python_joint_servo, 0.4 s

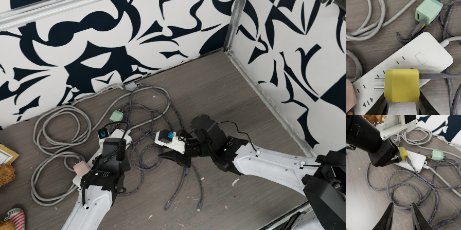R joints 19 99 51 11 -32 -21, 391 -77 100, 46 72 -52, 84 -55 -2, 29. L joints -32 121 86 -23 -20 -20, 466 84 46, 60 3 -80, -10 -99 -11, 41. Camera 164 -9 776, 43 -20 -88, -45 -89 -1
right.servo_j([0.331, 1.720, 0.888, 0.187, -0.555, -0.359])
right.gripper.move(0.029)
left.servo_j([-0.566, 2.113, 1.498, -0.406, -0.344, -0.345])
left.gripper.move(0.041)

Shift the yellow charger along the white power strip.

right.gripper.move(0.030)
left.servo_j([-0.569, 2.106, 1.495, -0.411, -0.343, -0.343])
left.gripper.move(0.060)
